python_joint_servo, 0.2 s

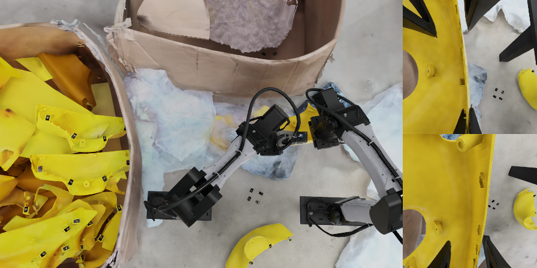R joints 21 90 69 -70 0 99, 249 -167 416, -2 -1 -100, -98 -22 2, 39. L joints -45 95 62 -30 26 38, 225 -58 409, 0 -60 -80, -100 -1 1, 2. Camera 58 195 1504, 17 1 -99, 3 -100 0
right.servo_j([0.372, 1.572, 1.205, -1.227, 0.006, 1.725])
right.gripper.move(0.039)
left.servo_j([-0.781, 1.657, 1.086, -0.524, 0.454, 0.669])
left.gripper.move(0.002)

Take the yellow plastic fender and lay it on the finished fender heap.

right.servo_j([0.373, 1.564, 1.201, -1.223, 0.007, 1.734])
right.gripper.move(0.040)
left.servo_j([-0.780, 1.649, 1.113, -0.516, 0.456, 0.637])
left.gripper.move(0.000)
